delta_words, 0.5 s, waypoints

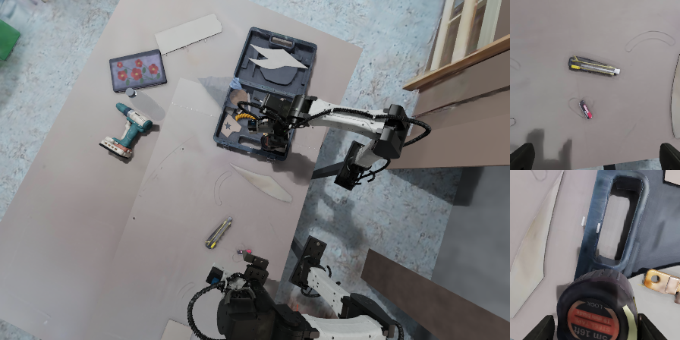R 61 814 191, -31 92 -24, 4 26 96, 63. L -48 622 -224, -42 88 21, 45 0 89, 94. Camera 938, 0 100 9, 100 0 0

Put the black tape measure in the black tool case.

R left 59 down 6 away 66 tipaway 1 cw 9 tipleft 1 close 41 L right 0 tipaway 0
